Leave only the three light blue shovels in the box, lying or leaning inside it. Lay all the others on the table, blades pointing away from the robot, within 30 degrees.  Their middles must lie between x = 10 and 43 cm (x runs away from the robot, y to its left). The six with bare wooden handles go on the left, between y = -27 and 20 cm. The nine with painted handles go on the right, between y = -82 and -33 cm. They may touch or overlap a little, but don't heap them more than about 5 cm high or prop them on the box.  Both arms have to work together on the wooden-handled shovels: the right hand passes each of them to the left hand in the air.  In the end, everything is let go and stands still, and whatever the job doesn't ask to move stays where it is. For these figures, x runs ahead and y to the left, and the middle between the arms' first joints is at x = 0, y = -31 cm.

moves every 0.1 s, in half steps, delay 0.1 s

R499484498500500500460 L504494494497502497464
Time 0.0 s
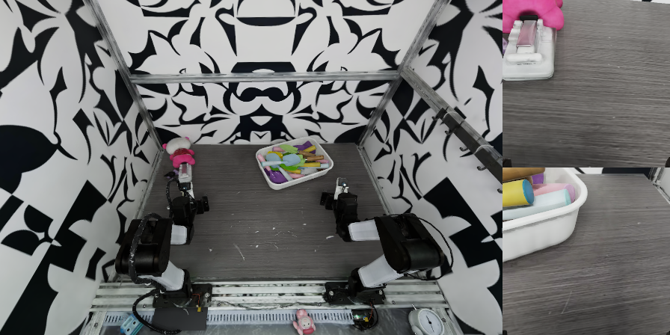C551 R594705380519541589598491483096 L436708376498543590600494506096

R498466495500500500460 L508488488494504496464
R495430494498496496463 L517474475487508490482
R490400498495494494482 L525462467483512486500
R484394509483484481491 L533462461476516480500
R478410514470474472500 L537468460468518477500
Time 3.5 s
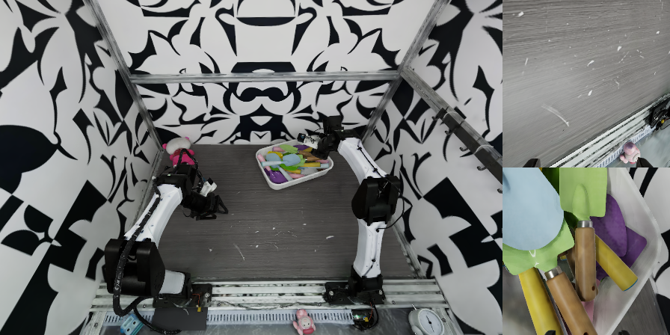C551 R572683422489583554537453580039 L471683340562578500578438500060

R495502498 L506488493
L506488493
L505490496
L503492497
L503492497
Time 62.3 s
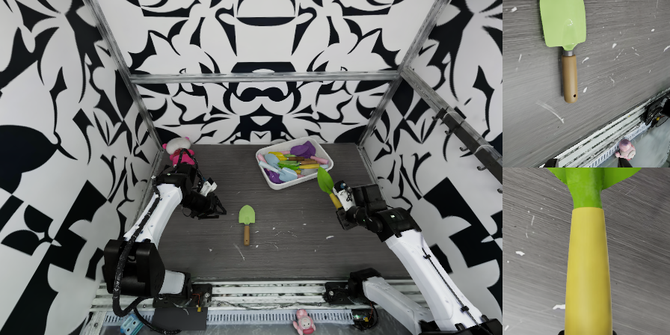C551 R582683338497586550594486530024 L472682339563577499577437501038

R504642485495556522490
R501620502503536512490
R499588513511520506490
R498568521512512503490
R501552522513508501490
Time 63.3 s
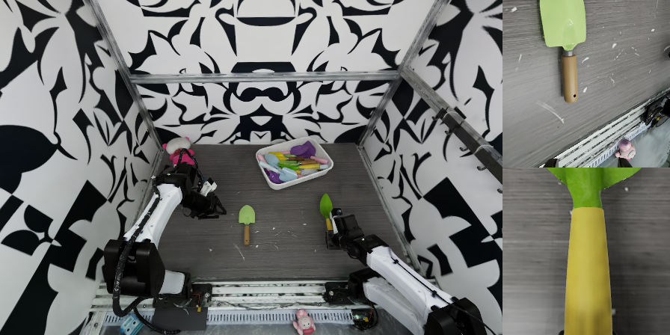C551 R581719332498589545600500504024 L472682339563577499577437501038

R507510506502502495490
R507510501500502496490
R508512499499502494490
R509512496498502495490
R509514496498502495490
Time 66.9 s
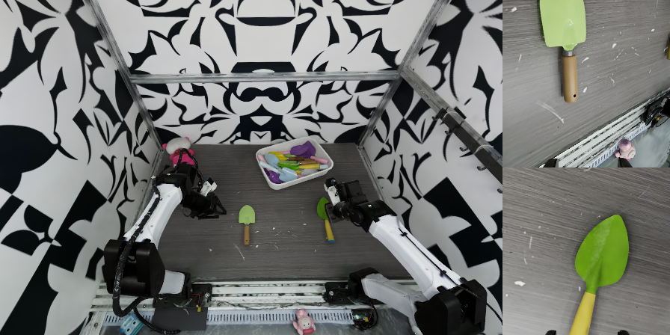C551 R576689352497587549594487531038 L472682339563577499577437501038

R451452636507410473500
R448456644512410473500
R448464648514410472500
R446470649515410474500
R446476649515414474500
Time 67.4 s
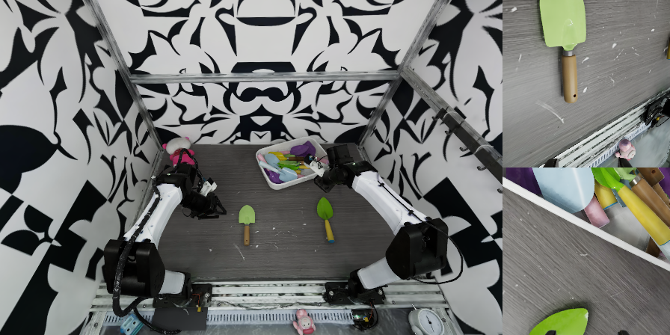C551 R568681382488586549564469570038 L472682339563577499577437501038

R446484644513418475500
R450494628510428478500
R454502613506438480500
R464510582500452485500
R471514559495466489500
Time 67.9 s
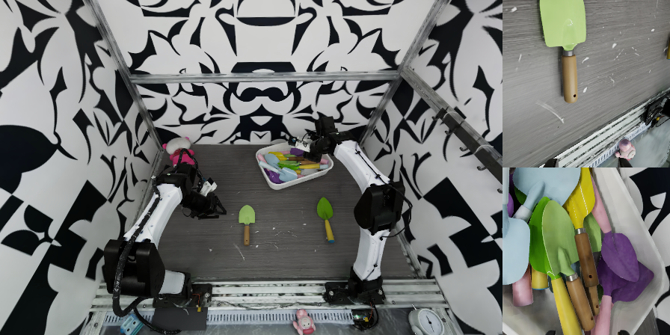C551 R557676415479581554525451583038 L472682339563577499577437501038

R482520523489478494500
R486524504486484498500
R492526486485490500500
R493526484485492500500
R493524485487494501500
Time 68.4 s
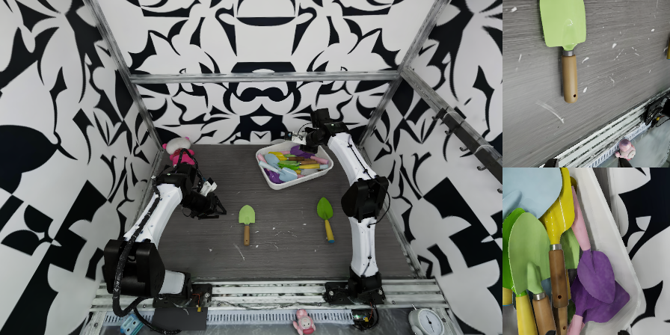C551 R555675423477581553515449585038 L472682339563577499577437501038

R494522487487494501500
R493522490490494502500
R493522490490494502500
R493522490490494502500
R493522490490494502500
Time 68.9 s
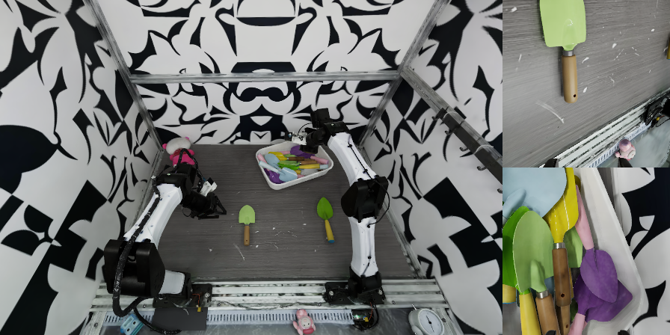C551 R555675422477582553514449585038 L472682339563577499577437501038

R493522490490494502500
R493522490490494502500
R493522490490496502500
R494520492490496502500
R495518494492496501500
R495516494493496503500
R495514494493498503500
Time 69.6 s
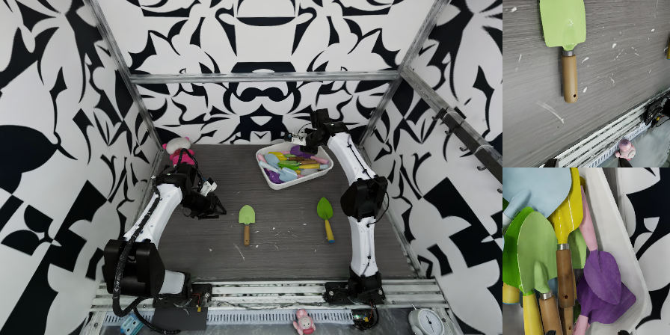C551 R555676422477583551513451586038 L472682339563577499577437501038

R497514493493498503500
R497514493495498502500
R497514493494498501500
R497514493494498501500
R498514495495498502500
R498514495495498502500
R497514493495498502500
R497514493495498502500
R498514495495498502500
R496510495495498502500
R496510495495498502500
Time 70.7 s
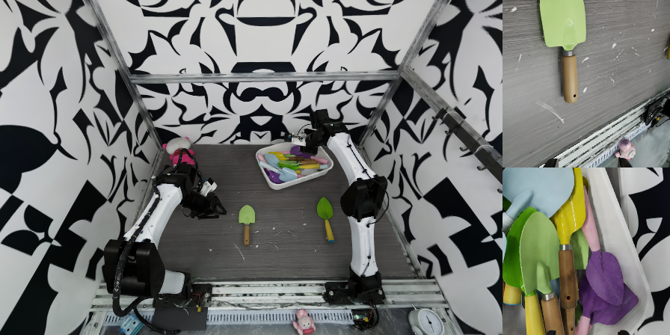C551 R555677422476583551513451586038 L472682339563577499577437501038

R498510495495498502500
R509526500494496501495
R522544505491496500495
R535568515488494497500
R544590520485492496500
R543600522484490494500
R526596528488490497500
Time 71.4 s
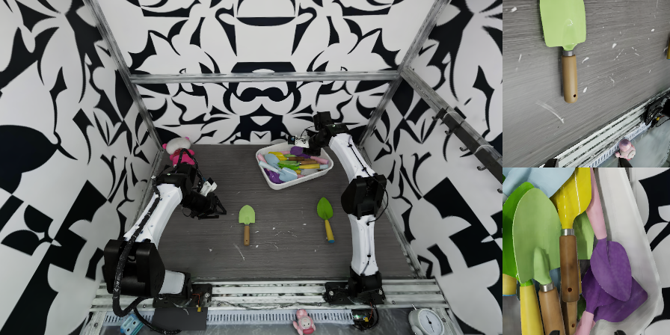C551 R562688424479587545511456589034 L472682339563577499577437501038

R508582532493490499500
R495570533498490501500
R493548523499492503500
R489542520499494503500
R486534522
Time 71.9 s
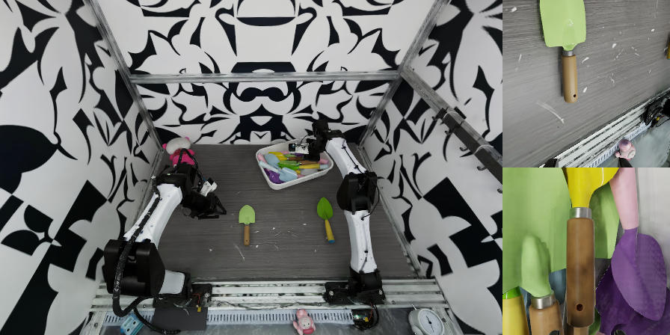C551 R564701429479589541507459591034 L472682339563577499577437501038

R484534523
R486538517
R487538510
R488532508
R488538508
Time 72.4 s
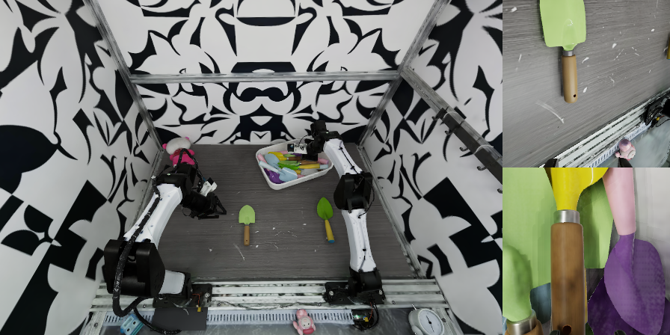C551 R563704433478588543507458590034 L472682339563577499577437501038

R488542508
R490550507
R490546502494498501500
R490526502
R488516499
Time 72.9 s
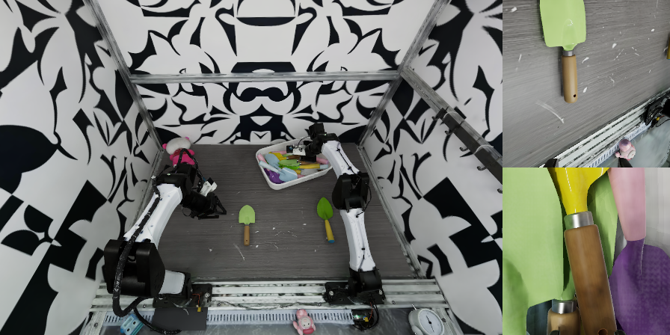C551 R563709435478588543507458590034 L472682339563577499577437501038

R490514498
R489514496
R490514498
R489516496
R490514498
R489516496
R491516495
R491516495
R491516495
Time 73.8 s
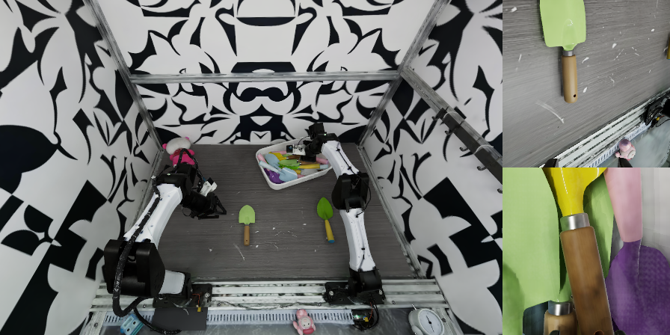C551 R563708435478587543507457590034 L472682339563577499577437501038

R490516493
R490516493
R490518493
R490516493
R490518493
R490518493
R490518493
R490518493
R490516493
R490518493
R490518493
R490518493
R490518493
R491518495
R493516494
R496514495
R496510495
R496510495
R498490495499500503500
R499470492501500502500
R501426487508496512500
R504380481513494520500
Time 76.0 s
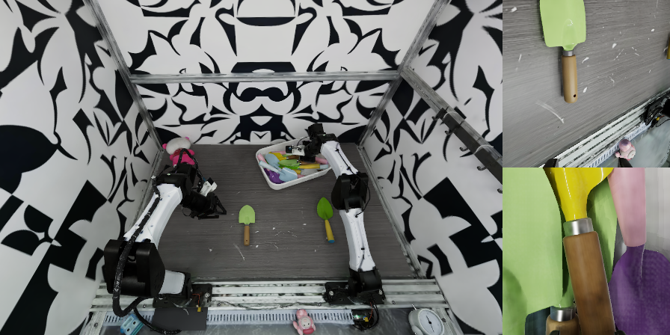C551 R562709435478588543507457590034 L472682339563577499577437501038

R511340465513490534500
R519310459512486543500
R537372431491484543500
R546454401468482541500
R533514398454482529500
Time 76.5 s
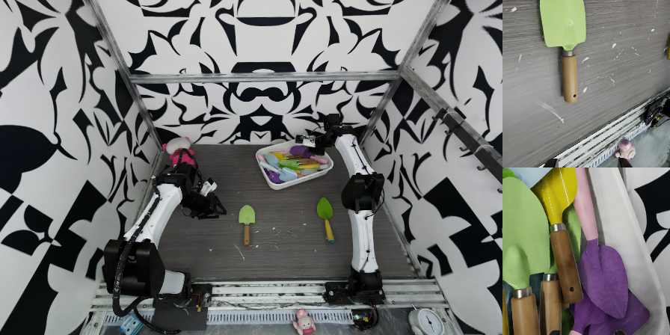C551 R566689430460580544511456589034 L472682339563577499577437501038

R517536405451484522500
R501526429463488516500
R492528442471490513500
R494524452476492511500
R497518464479494507500
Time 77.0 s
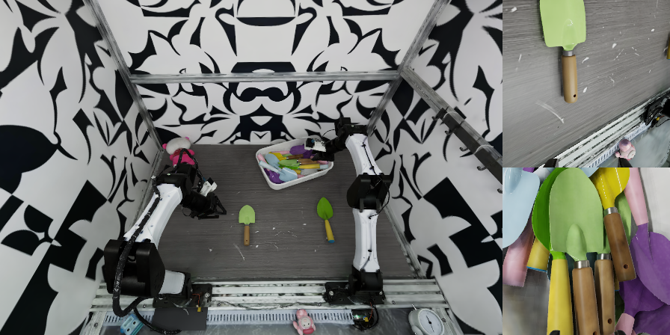C551 R571692420451583527509474596034 L472682339563577499577437501038

R497512473484496507500
R497510477487498506500
R497506477487498506500
R497502479490498507500
R498498481492498506500
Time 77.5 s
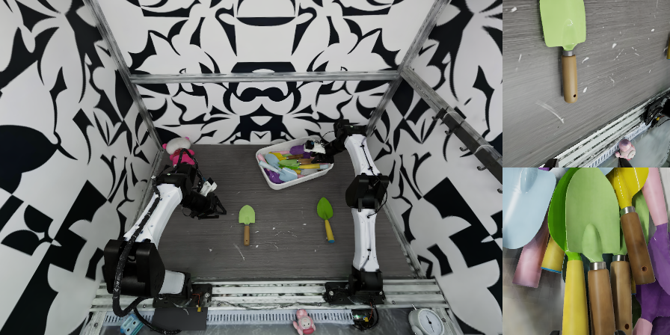C551 R571694418450584522508479597034 L472682339563577499577437501038

R498500481492498506500
R499500483492500506500
R499500483492500506500
R499500483492500506500
R499500483492498506500
R499500483494498505500
R500500485494500505500
R500500489495500504500
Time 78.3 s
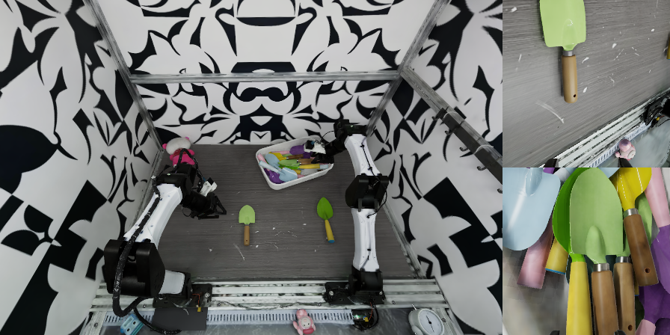C551 R571695417449584520508481598034 L472682339563577499577437501038

R500494491
R502488495
R499488494
R500482496
R500482496
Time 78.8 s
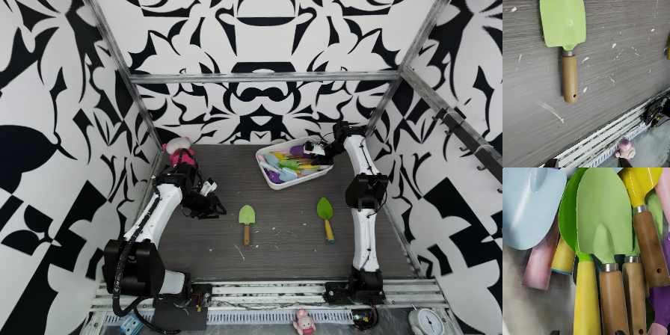C551 R571697416449584519508483598034 L472682339563577499577437501038

R500480496
R500480496
R500480496
R502482495
R500480496
R502480495
R500480496
R498484501504500498490
R494488505508500492490
R489494514512498482495
R488500518516498471500
R485496520521498464500
R487500521522500462500
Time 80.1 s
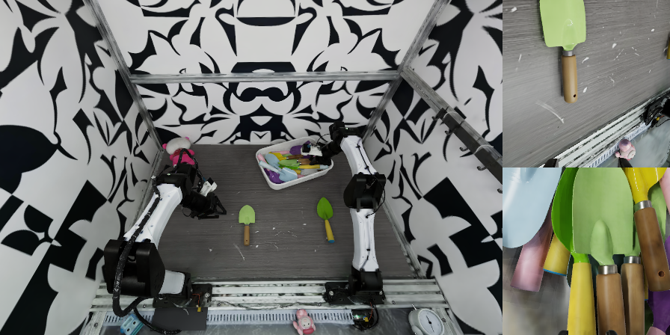C551 R569701418455587520504480598024 L472682339563577499577437501038

R496494521522502471500
R504484529522504479500
R508482527517506488500
R506480524514506492500
R506484517510504493500
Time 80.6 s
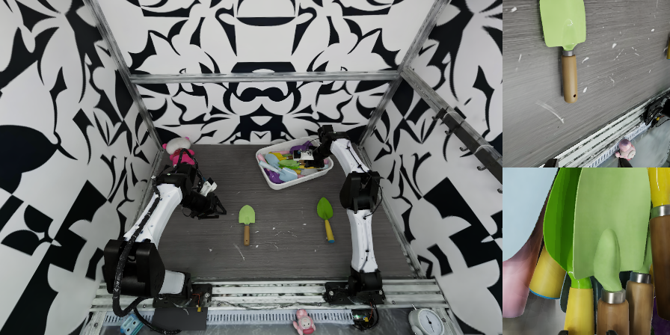C551 R566706419467591524499474597024 L472682339563577499577437501038

R506490517510504493500
R502494519511504495500
R500500520509504496500
R501500517509504496500
R502496514506504495500
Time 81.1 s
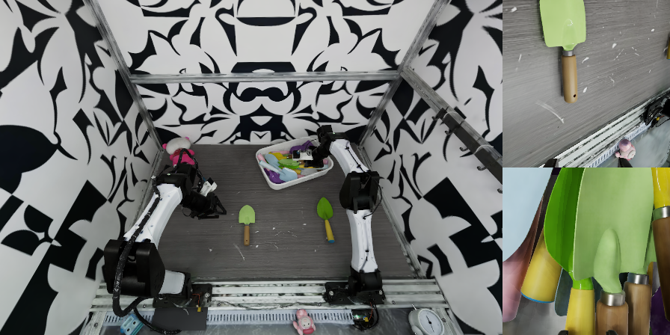C551 R565707420468591525499473596024 L472682339563577499577437501038

R504496514506504495500
R503492512507504497500
R503492512507502497500
R503492512505502498500
R504490509505502498500
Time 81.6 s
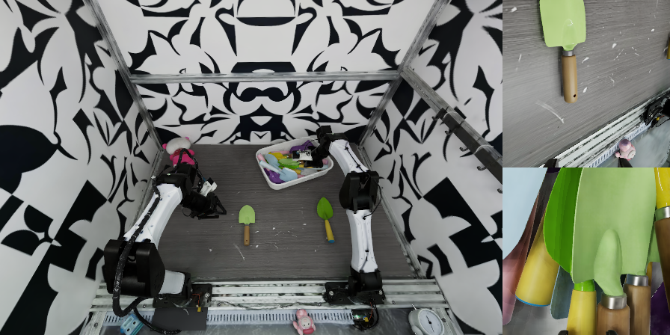C551 R565708421469591526499472596024 L472682339563577499577437501038

R504490509505502498500
R504490509505502498500
R504490509505502498500
R504490509505502498500
R504490509505502498500
R504490509505502498500
R504490509505502498500
R503492507
R502492505
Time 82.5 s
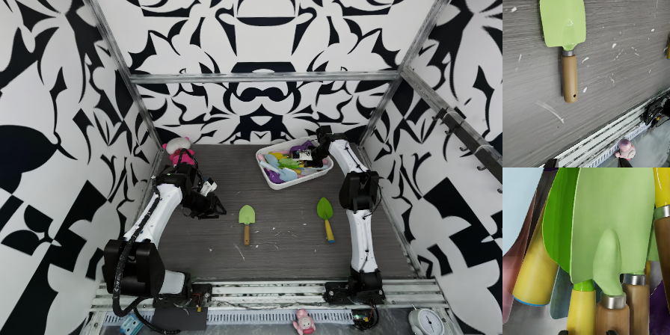C551 R565708421470591527500472596024 L472682339563577499577437501038

R502492505
R502492505
R502492505
R502492505
R502492505
R502492505
R502492505
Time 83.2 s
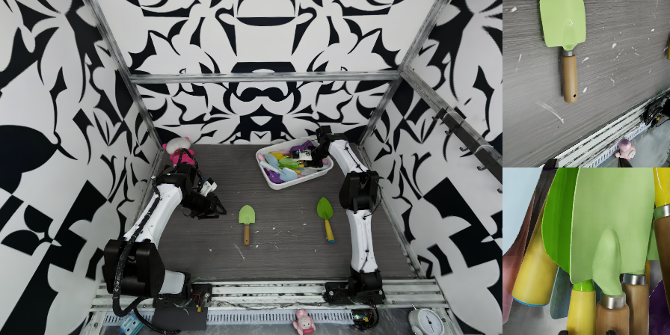C551 R566708421470592527500471596024 L472682339563577499577437501038

R501492506
R500492504
R500492504
R502486510
R504478514506500499500
R503476521509500500500
R499482522509498500500
R494500511
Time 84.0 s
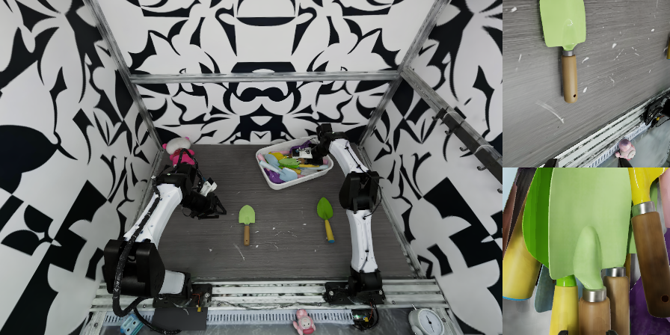C551 R566704425472590534500465594024 L472682339563577499577437501038

R491518504
R486538498490498502500
R487550495487498501500
R485558491486498502500
R484556489486498502500
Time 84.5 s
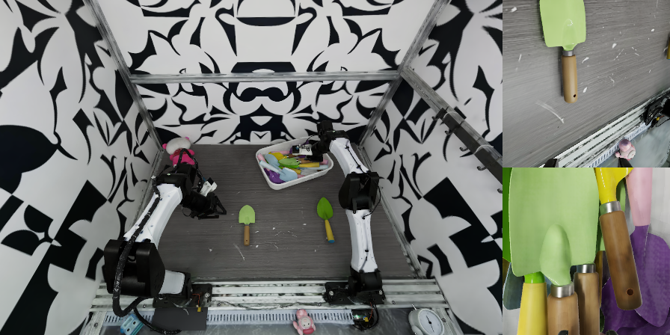C551 R566703428472588538500461592024 L472682339563577499577437501038

R481550491486498504500
R480552489486496504500
R482554488486496504500
R484550488486496502500
R485548485484498503500
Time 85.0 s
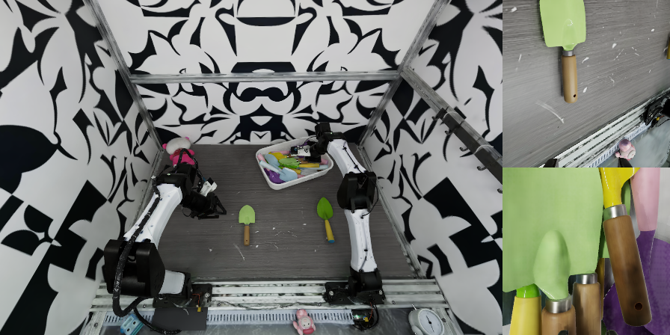C551 R565705430472588538500460592024 L472682339563577499577437501038

R486548482484498503500
R488546479484498503500
R488542479484498503500
R490542478484496503500
R489544476482496504500
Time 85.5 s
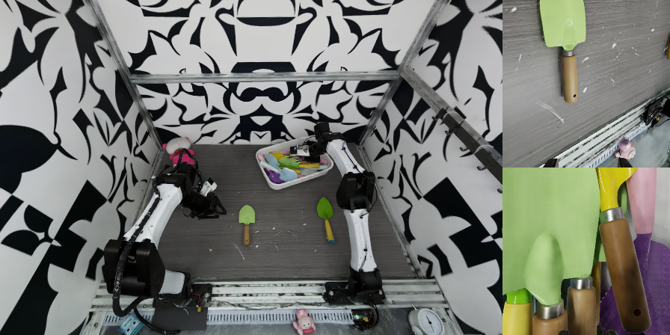C551 R565706431472588539501460591024 L472682339563577499577437501038

R489544476482496504500
R489544476482496504500
R489542476484496503500
R489540476484496503500
R489540476484496503500
R489540476484496503500
R489540476484496503500
R489540476484496503500
R489540476484496503500
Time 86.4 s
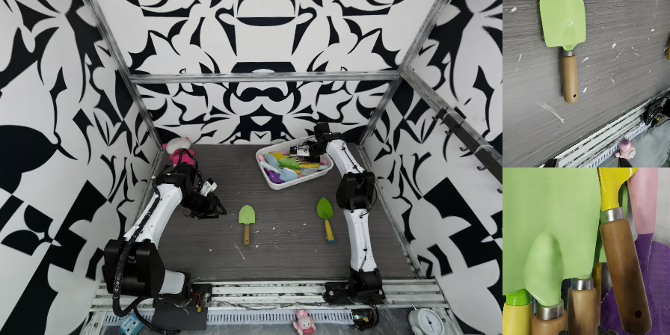C551 R564707431472588539501460591024 L472682339563577499577437501038

R491538475484496503500
R492532477485498500500
R494522476487498499500
R495514478489498500500
R496512480489498500500
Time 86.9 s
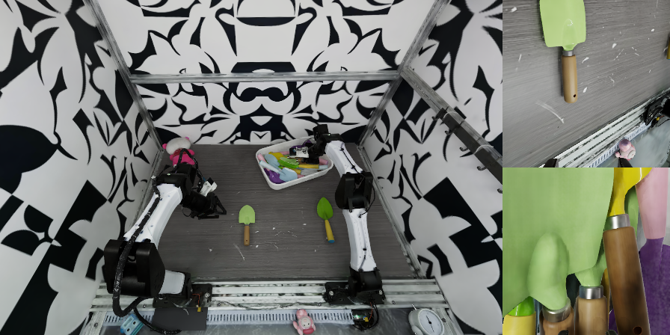C551 R564710431471588537501462592024 L472682339563577499577437501038

R496512480489498500500
R494512481491498500500
R494512483491498500500
R494512483492498501500
R494512483492498501500
R500496476492498501516
